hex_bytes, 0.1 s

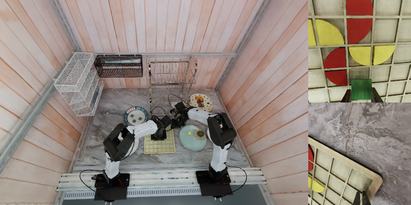R 147 872 445, -42 91 -2, 85 40 33, 2. L 47 861 353, 12 99 8, 99 -12 3, 23. Camera 892, 1 78 62, 100 -1 0

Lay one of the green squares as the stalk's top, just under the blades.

800800800800800800FCD804803803800800800DD0
